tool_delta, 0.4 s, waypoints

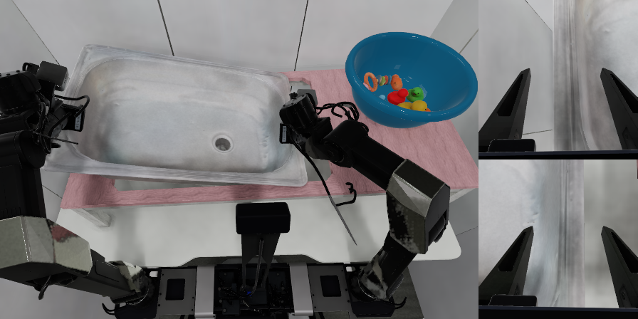R 133 582 444, -7 66 75, 100 5 5, 65. L -406 448 416, -29 49 82, 89 44 5, 67. Camera 804, -2 86 51, 100 3 0

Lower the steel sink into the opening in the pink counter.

R500502547499499499501 L497502547500499500499
